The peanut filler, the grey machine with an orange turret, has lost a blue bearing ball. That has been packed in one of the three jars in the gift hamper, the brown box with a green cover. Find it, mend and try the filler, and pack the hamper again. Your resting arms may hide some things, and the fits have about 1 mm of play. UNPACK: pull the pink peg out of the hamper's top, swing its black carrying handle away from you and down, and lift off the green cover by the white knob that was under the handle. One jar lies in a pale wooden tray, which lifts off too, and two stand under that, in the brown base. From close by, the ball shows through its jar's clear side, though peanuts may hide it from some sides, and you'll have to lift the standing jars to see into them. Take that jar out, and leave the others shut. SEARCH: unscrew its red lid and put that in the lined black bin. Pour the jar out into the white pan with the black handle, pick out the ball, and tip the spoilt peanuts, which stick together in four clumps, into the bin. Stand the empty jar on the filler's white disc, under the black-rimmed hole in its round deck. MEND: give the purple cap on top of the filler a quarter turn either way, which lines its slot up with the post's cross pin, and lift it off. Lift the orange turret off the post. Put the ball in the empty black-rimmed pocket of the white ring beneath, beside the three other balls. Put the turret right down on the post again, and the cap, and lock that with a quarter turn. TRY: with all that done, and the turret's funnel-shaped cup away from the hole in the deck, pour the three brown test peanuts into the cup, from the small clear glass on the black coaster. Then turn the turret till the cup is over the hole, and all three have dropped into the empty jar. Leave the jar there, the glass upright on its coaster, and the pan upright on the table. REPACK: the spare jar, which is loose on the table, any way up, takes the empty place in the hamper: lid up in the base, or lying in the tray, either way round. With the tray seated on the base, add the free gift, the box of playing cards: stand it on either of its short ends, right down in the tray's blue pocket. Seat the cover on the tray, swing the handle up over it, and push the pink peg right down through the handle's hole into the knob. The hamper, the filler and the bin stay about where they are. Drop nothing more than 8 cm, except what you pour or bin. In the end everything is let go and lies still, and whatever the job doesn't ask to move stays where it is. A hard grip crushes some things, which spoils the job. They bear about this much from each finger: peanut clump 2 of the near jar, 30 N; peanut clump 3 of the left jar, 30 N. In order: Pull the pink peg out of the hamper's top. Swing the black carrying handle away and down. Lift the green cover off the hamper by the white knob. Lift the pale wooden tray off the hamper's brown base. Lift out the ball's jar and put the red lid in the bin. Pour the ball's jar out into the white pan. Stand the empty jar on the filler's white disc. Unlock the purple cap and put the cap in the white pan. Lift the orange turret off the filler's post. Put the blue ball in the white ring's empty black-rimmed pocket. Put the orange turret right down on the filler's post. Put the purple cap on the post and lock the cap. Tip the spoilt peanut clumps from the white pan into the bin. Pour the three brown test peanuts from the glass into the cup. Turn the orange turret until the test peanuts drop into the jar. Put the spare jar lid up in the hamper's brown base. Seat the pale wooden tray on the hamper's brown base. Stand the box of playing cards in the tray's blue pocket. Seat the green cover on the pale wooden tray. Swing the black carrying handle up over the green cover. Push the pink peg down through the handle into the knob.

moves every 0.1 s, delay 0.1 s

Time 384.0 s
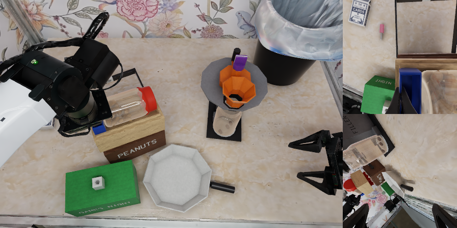C560 R574648305426561529536572440092 L447625322483594531592504538003

L497480502510498499498
L497482502509498499498
L498487503507498499498
L499493504504498500498
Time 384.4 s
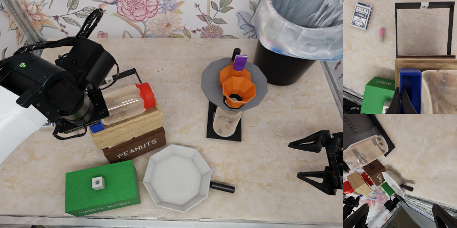C560 R574648305426561529536572440092 L446621322483591537592501539003

L501497504
L502498503
L502499503
L502499502
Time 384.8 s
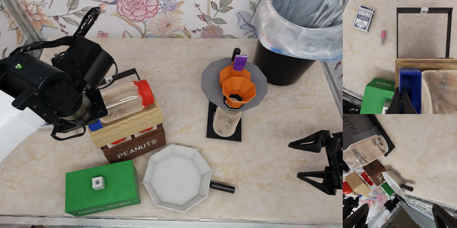C560 R574648305426561529536572440092 L446620322483591539591500541003

L501501502
hold
L501502501
L501502501
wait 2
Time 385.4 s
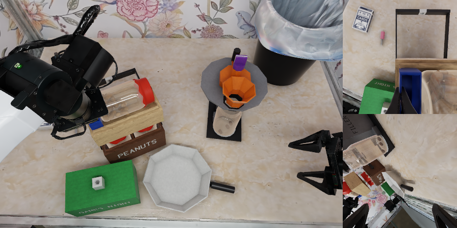C560 R574648305426561529536572440092 L446620323483590539591499541003

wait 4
L500501499
L500502499
L500507500
L499513499
